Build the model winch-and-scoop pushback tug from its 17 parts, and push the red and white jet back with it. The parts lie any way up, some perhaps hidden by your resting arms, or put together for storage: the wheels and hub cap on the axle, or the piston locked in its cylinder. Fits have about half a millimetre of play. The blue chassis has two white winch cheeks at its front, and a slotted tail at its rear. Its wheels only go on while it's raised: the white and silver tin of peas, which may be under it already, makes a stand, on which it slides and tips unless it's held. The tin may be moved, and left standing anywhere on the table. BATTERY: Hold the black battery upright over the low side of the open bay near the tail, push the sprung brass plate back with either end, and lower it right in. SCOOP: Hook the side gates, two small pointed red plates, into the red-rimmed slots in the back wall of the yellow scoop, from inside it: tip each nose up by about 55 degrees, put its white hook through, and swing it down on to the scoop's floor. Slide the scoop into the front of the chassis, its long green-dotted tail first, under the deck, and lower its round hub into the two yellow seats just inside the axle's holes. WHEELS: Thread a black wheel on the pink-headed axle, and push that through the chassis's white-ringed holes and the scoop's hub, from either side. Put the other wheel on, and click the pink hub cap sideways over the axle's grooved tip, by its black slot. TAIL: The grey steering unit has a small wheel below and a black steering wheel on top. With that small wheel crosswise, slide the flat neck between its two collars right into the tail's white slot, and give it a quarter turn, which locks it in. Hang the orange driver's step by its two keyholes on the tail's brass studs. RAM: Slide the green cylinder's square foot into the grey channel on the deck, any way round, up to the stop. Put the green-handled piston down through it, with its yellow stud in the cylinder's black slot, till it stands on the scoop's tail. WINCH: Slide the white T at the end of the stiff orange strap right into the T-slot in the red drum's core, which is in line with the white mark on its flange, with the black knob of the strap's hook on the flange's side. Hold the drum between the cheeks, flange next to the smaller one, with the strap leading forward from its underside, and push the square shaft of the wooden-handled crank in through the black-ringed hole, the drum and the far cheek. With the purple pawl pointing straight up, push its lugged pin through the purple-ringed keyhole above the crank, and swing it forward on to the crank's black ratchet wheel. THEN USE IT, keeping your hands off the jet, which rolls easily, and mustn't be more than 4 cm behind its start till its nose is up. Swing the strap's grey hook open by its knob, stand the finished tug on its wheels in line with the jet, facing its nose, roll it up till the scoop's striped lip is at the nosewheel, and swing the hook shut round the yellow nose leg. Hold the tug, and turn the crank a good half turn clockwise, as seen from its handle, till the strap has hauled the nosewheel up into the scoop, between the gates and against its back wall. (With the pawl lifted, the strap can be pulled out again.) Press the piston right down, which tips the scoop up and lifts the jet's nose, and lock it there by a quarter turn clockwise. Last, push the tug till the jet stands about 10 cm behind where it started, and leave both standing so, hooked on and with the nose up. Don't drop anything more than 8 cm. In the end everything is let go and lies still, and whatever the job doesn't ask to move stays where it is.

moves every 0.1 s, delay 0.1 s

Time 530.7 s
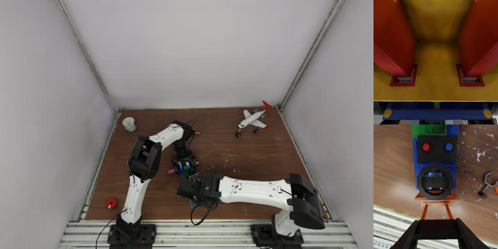C551 R503699309489596524593501536052 L489712346518586452594500535072

R494501506
R494501506
R494501506
R494501505
R494501505
R495501505
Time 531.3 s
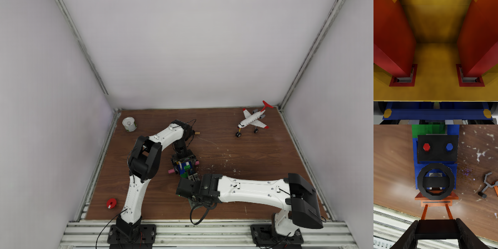C551 R503700310490597524593500536052 L489712346518586452594500535072

R496499504
R498499501
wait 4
R499500499
R499501500
R500503501
R500505501
R500507501
R500509501
R500511500
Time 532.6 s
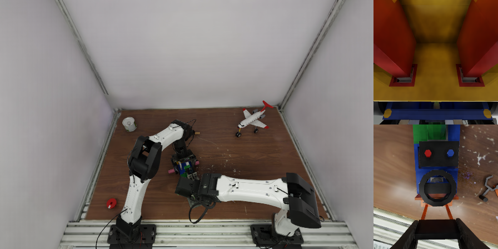C551 R502700311490596525593501536052 L489712346518586452594500535072

R500512500
R500512500
R500511500
R501511500
R501511500
R501511500
R501511500
R501511500
